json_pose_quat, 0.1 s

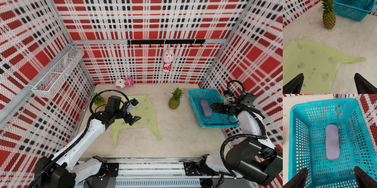R 338 -477 183, 65 -9 -75, -12 -99 1, 81. L 286 93 205, 39 -72 -57, -88 -48 1, 92. Camera -53 57 795, 64 0 -77, -1 -100 -1
{"right": {"position": [0.338, -0.477, 0.183], "rotation": [0.027, 0.934, -0.054, 0.352], "gripper": 0.081}, "left": {"position": [0.286, 0.093, 0.205], "rotation": [0.239, 0.763, -0.453, 0.395], "gripper": 0.092}}

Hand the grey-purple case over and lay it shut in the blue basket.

{"right": {"position": [0.339, -0.475, 0.188], "rotation": [0.024, 0.933, -0.047, 0.356]}, "left": {"gripper": 0.093}}
